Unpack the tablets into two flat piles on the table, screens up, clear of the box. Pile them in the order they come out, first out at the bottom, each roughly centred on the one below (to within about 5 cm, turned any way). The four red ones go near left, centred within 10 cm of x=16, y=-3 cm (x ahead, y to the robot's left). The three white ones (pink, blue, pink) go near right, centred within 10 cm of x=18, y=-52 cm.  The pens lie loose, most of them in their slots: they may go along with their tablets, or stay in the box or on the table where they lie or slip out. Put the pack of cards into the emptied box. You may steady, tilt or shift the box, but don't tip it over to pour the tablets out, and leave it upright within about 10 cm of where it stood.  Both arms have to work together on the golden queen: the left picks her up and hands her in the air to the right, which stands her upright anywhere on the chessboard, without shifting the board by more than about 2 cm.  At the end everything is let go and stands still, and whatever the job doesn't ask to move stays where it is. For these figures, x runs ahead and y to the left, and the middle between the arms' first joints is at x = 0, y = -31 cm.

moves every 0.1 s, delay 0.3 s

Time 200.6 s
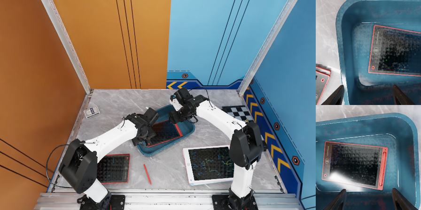C550 R526687383474592530589511545071 L481692358497594533588486545074

R507514506496497500500 L503496509503497503500
R508515506496497500500 L503496509503497504500
R508515505496498500500 L504496509503497504500
R505515504495498500500 L502496508503497504500
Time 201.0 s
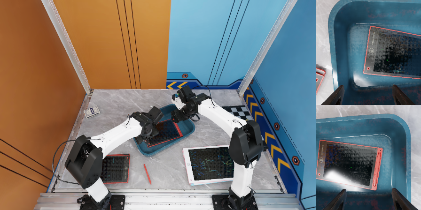C550 R529687385474592529587509548071 L484692360496594533587487548074

R502515502495498500500 L499496506504498503500
R500514501495499500500 L496496505504498503500
R500515499495499500500 L496496505503498503500
R500514500495500501500 L497496504503498503500
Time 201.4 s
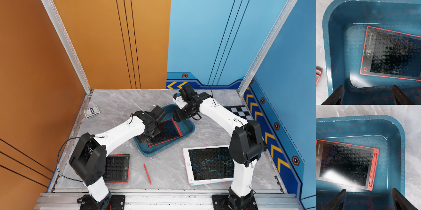C550 R531688387475592529587508549071 L486692361495594533587488549074

R501515500495500501500 L497495504503499503500
R501513500496500501500 L498496504503499502500
R501507500 L499497504
R500502499 L499498502
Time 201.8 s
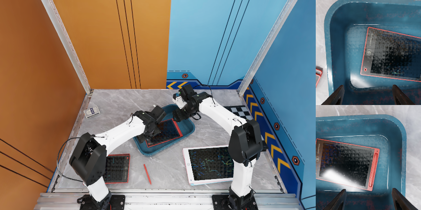C550 R531689387475593528586509550071 L486692361493594534586488549074

L500498502
hold
hold
hold
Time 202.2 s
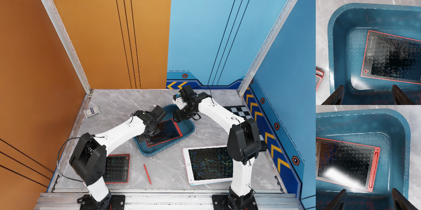C550 R531691387474593525586511549071 L485691362491593536586489550074

hold
R498512501498505504500 L498511511502505496500
R496522503496510508500 L496520522503510493500
R496522503496510508500 L497521520503511493500
R494527505496512509500 L497524524504513491500
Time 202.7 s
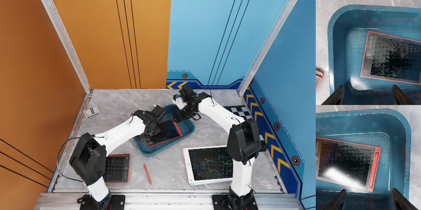C550 R531691387473593525586511549071 L485691362492593536586488549074

R491531507497514511500 L504526526505516488500
R492527506497512509500 L505522522505514490500
R492530505498509507500 L508528517504511492500
R491531505500506505500 L514535511503510493500
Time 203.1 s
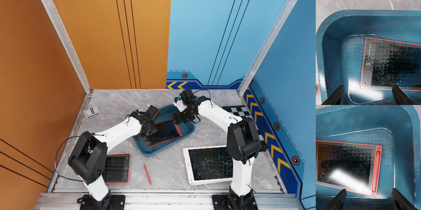C550 R530698386470592523589519541071 L482698368498592539589483543074

R492525503501504504500 L512532506501508495500
R494524503501503503500 L508529503501505496500
R494520504502502502500 L507520505502504496500
R493516504502502502500 L505519503501503497500
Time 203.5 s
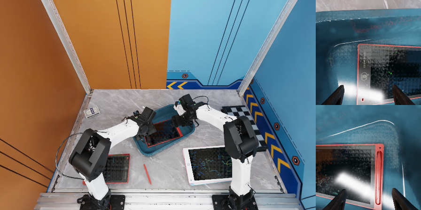C550 R529708386467592523591525534071 L483706372507591541591477536074

R494516503 L504519501500503497500
R494514502 L504516500499503498500
R496514501 L504514500499503498500
R494513497498501499500 L507511500499503498500
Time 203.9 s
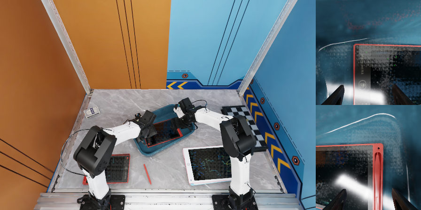C550 R528714387466591524591526532071 L484712374508590542591476534074

R492513493497501499500 L510509500498503498500
R491512491496500499500 L511508500498503497500
R489512491496500500500 L511506501499503496500
R488510490496499501500 L512504500499504495500
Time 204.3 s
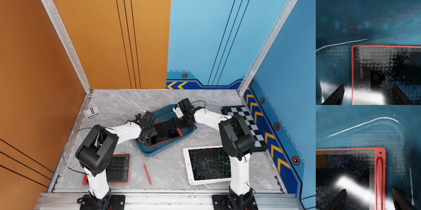C550 R527714388465590526591526532071 L485714375509590543591475534074

R487509490496498502500 L515502501500504494500
R486508490496498502500 L516500501500504494500
R486507490496498503500 L517499502501504493500
R487507490496498503500 L516498502501504494500
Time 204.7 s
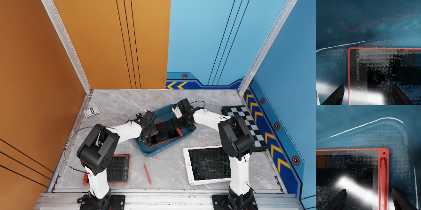C550 R526714388464590526591527533071 L486714376509590543591474534074

R489505493497498502500 L513497503502504494500
R489502495498499502500 L512496503502503495500
R490502495498499502500 L511496504502503495500
R490502495498499502500 L511496503502503495500
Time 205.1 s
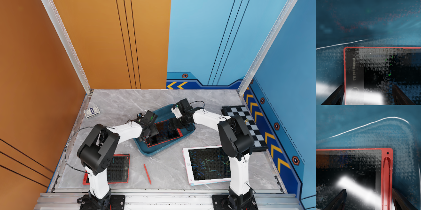C550 R525714388463589526590527533071 L487714376511590543591473533074

R489502495498499502500 L512496503502503495500
R489502495498499502500 L512496503502503495500
R489502495498499502500 L512496503502503495500
R490502495498499502500 L512496503502503495500
R490502495498498502500 L511496504502503495500
R491502495498498502500 L511496504502503495500
R491502495498498502500 L510496504502503495500
R492502494499498502500 L510496504502503495500
R492502494499497502500 L510496504502502495500
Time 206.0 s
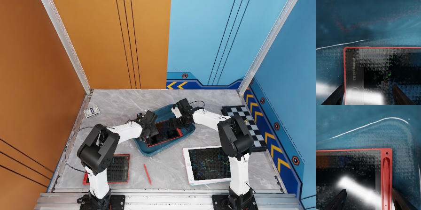C550 R525714388464590526591528532071 L487714376511590543591473533074

R492502494499497502500 L510496504502502495500
R492502494499497502500 L510496504502502495500
R492502495499497502500 L509496504502502496500
R492502495499497502500 L509496504502502496500
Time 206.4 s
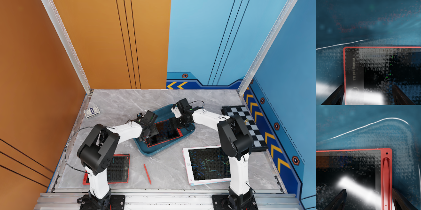C550 R525714388464590526591527532071 L487714376511590543591474532074

R492502495499497502500 L509496504502502496500
R492502494499497502500 L509496504502501496500
R492502494499497502500 L509496504502501495500
R492502495499497502500 L509496504502501495500
R492502495499497502500 L509496504502501496500
R487499492498496506500 L514491508504501493500
R482497490497495509500 L518485512506500491500
R479492491497493511500 L520478514508497488500
R476487491496492514500 L523471516510495485500
R474482492496491516500 L526464518512492482500
R471477492496490518500 L528458520513490480500
R470471492497490517500 L527454518514490481500
R469465492498491516500 L526451516514491482500
R469458491498490515500 L525448513513494484500
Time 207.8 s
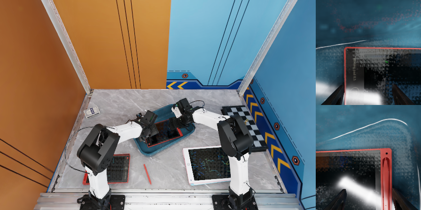C550 R525714389463590525591528531071 L487714376511589544589471536074

R469453489498490515500 L524446510512497486500
R470446486497490515500 L524442507511499488500
R471441483497490515500 L523437507510500490500
R476436485498491514500 L519433506508499492500
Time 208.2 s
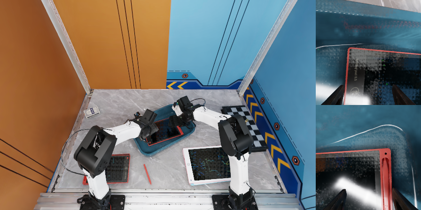C550 R525711390463590524591529530071 L487708377512587548583465543074

R480433487499493512500 L514431506507499494500
R482437488500493512500 L511441505506498495500
R484443489501494512500 L509455504506498496500
R485450489502494512500 L507469503505498497500
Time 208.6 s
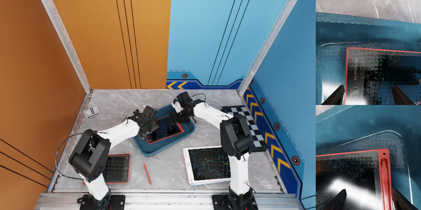C550 R525704390464591522591529530071 L488698376513587547583464543074

R486452491502494511500 L506476501504498498500
R487451494504495511500 L504477502503497498500
R488449497505495511500 L502478502503497499500
R489452498506496511500 L501479502503497499500
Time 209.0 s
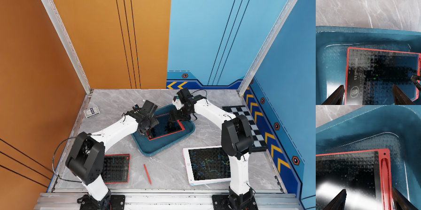C550 R525700390465591520591529529071 L488691376513587548583464543074

R489454498506496511500 L501481502503497499500
R489456498506496511500 L501483502503497499500
R489456498506496511500 L501484502504497499500
R489457499506496511500 L501484502504497499500
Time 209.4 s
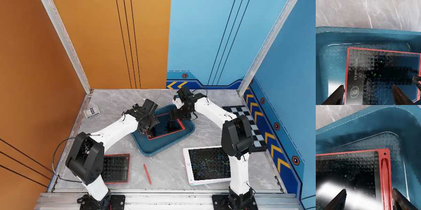C550 R525697389465592519591529529071 L488689376512587547583465543074

R489457499506496511500 L501485502504497499500
R489457499506496511500 L501485503504497499500
R489460499506496511500 L501488503503498499500
R489468498505496509500 L502493502
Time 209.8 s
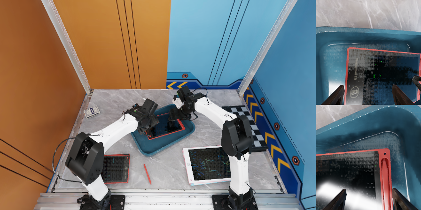C550 R525697389465592519591529529071 L488689376512587547583465544074

R489481496502496507500 L503498501
R490495496500497505500 L504500501
R492505495498497503500 L505500502
R493507495497498502500 L505499503
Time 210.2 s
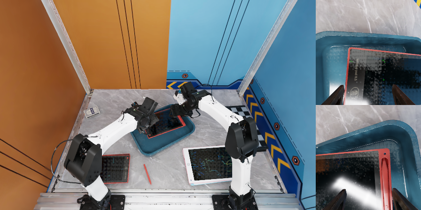C550 R525686390459588524589532532071 L487685376510586550582464545074

R493508495497498502500 L506499503
R493507495497498502500 L506499503
R493508495497498502500 L506499503
R494508495497498502500 L506499503502501498500
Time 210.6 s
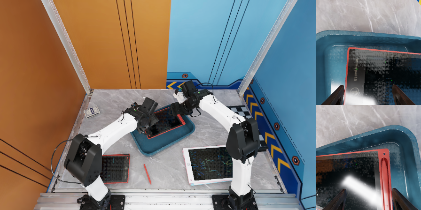C550 R524684390457587525588534533071 L487686375509587549582465546074

R494508495497498502500 L506499503502501498500
R493507495497498502500 L506498503502502498500
R494508495497498502500 L505499503502502498500
R489504492497501502500 L497497496501504499500
R484500488498505501500 L489496488499506500500
R472497480499507502500 L478496478499509500500
R463496473500508502500 L468501471498510501500
R467502476500508501500 L473507474497510500500
R469507478500509500500 L476512474495512500500
R470511480500511500500 L478515474495513499500
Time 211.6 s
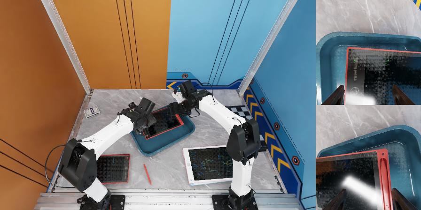C550 R518680386455585527588537531071 L480681371510586551583465543074

R467512479501511500500 L476517470494513499500
R464509478502511501500 L474516466494514498500
R464506480503511502500 L475516465494514498500
R465505484504511502500 L478517466493514497500
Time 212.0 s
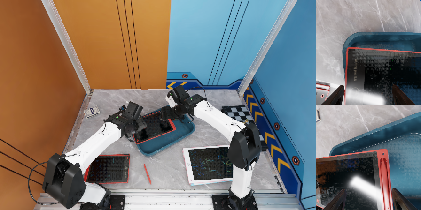C550 R509679378455585527589538527071 L471682364511586549585466540074

R464505485505511502500 L479518464492514497500
R463504486505511503500 L480519462491515496500
R468503491506510503500 L486520464491514495500
R466502493506511504500 L487521461490514494500
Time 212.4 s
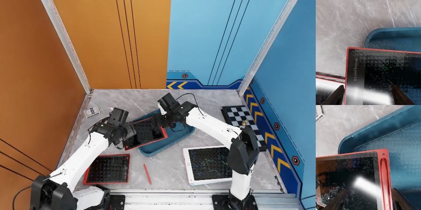C550 R499680368456586528590539522071 L460682356512587548587467536074

R464501495507512504500 L488522458489515494500
R460500495508512505500 L487523454487515493500
R458501497508512505500 L488523451486515492500
R460505501508513504500 L494525450485515490500
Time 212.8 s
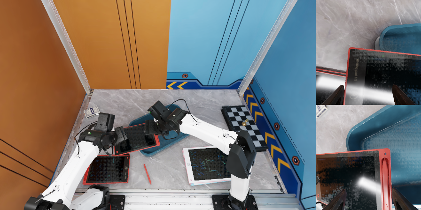C550 R490680358457586528590539518071 L450682350514587548589468532074

R462510503507513503500 L499526448484515489500
R465511506507513502500 L504525448484515487500
R467509507508513503500 L508524448484515485500
R468509509509513503500 L512523449484515484500
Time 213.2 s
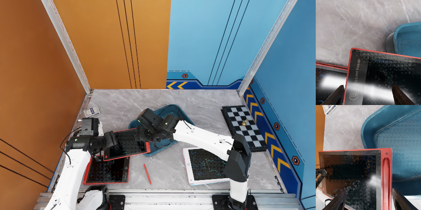C550 R480677348455584529589542516071 L440682344514587548590469530074

R468509509509514503500 L515523448484515482500
R468509511509514503500 L518522448484514481500
R469509513509514503500 L521521448484513479500
R471510514510514503500 L525519449484512478500
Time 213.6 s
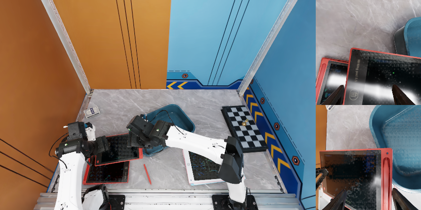C550 R472677341456585529590543512071 L432683338515588546592471526074

R471510515510514503500 L527517449484512476500
R470511515511515503500 L528516451485511476500
R468512516511515504500 L529514452486511475500
R467517517511515505500 L530516455488510475500
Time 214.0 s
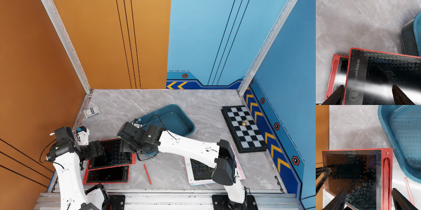C550 R465677335456585529590543509071 L425685333516588544593472523074

R464521517511515506500 L530519458489509474500
R466532521511514506500 L534530461490507474500
R467541523512514507500 L538542463490505473500
R473546528512513506500 L545548467489504472500
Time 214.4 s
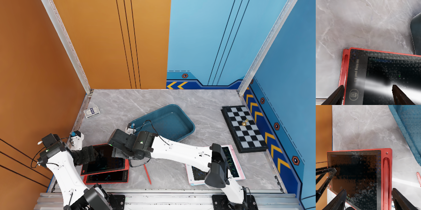C550 R457677328455584530589545506071 L417688328517590541594473519074

R477549532513512507500 L549547470489502472500
R481549535513512506500 L550543472490502473500
R484549536513511505500 L551542471490501473500
R494548537513511500500 L547537471489501476500
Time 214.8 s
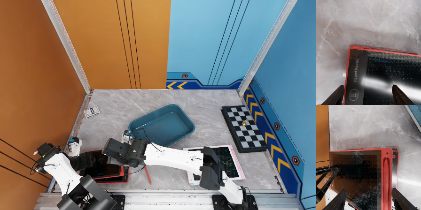C550 R454686325457585531589545504071 L414698325518590540595473518074

R505549538513512495500 L543531471489500478500
R509544538513512494500 L541524471489500479500
R520540537513512492500 L532518472490500481500
R530538536513512490500 L524514472490500483500
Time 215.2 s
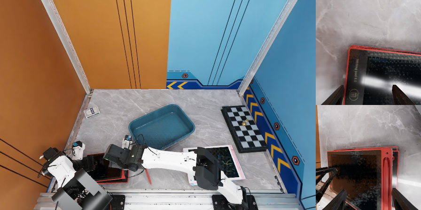C550 R453698325458586530590543503071 L414708325518590540595474517074

R535535536512511488500 L519512473490500485500
R531514529510509490500 L513497479493501489500
R525492522509507492500 L509482486496502491500
R523488525510508493500 L514485484496501490500
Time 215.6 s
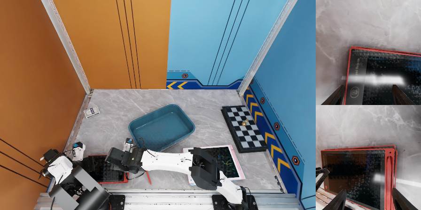C550 R455704325460587530591541503071 L413710326520589541594471516074

R523493528511509492500 L522496478493501488500
R522502533512510492500 L530510472489500485500
R524510536513511490500 L531514470488500484500
R525511537513511490500 L529514471488500485500
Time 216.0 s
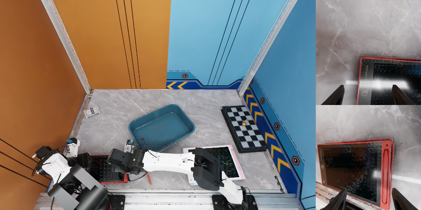C550 R456702322459588526591542504071 L408703329516587546596475513074

R525511538513511490500 L529514472488500485500
R523510537513511491500 L528513474489500486500
R520509534513510492500 L527512477490500487500
R517508529512509493500 L522508481491500489500
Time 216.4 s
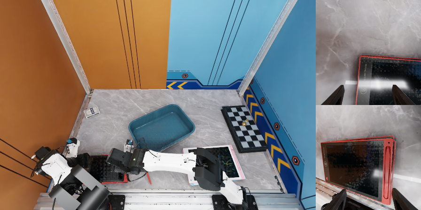C550 R456701321459588525591541504071 L409703328518587546595474513074

R513507522511507494500 L516504487493500492500
R508504515510505496500 L511502490495500495500
R505503512508504497500 L507501493496500497500
R503502509506503498500 L504501496497500498500
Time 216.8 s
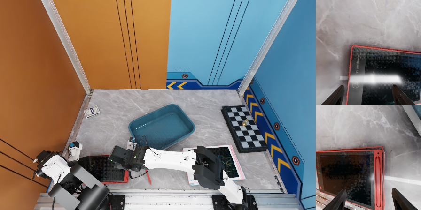C550 R460703327465588531593537501071 L414705324526588541593466515074

R501501507504502499500 L502500498
R500502504
R499503502
R498503500
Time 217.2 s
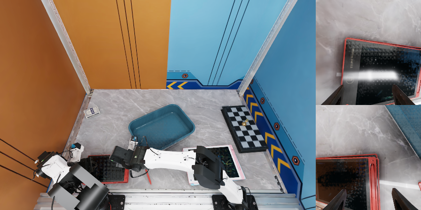C550 R462703330468587537594535500071 L415706322528588537592464516074

R498503500 L499499502
R498503499
R498501499 L499500501
R498499499 L498500501
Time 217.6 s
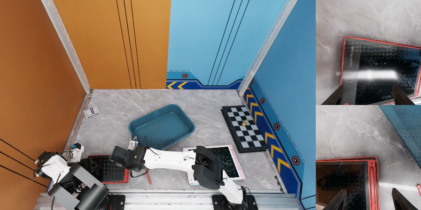C550 R462703330469587539594534500071 L416706322528588537592464516074

R498499499 L498499501
R499499499 L499499501
L499499501
L498499501
L498499501
L499499501
R500493499 L499493501
R500487499 L499487501
R504473500 L495483514502503503500
R509461500500499499500 L494481527502507505500
R514452500 L493482537503511506500
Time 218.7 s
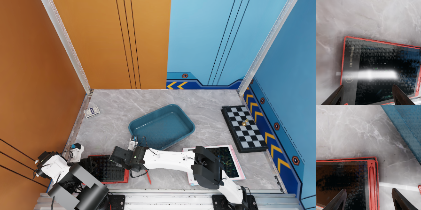C550 R461703330469587538594534500071 L415705322528588537592464516074

R525452501500497498500 L489488541503511506500
R535452503500496498500 L486494543503510507500
R542454505501496498500 L485497544503511508500
R535466503501496498500 L487498533503508507500
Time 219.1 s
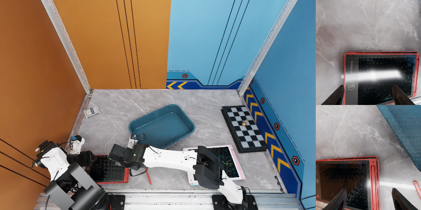C550 R462698330470588538595532500071 L414700330528589537594468506074

R537479502501495496500 L486497534504508508506
R540489502500494495500 L486497537504509508506
R547492503500493495500 L485497545504512509500
R535486504500495498500 L487498536504509508500
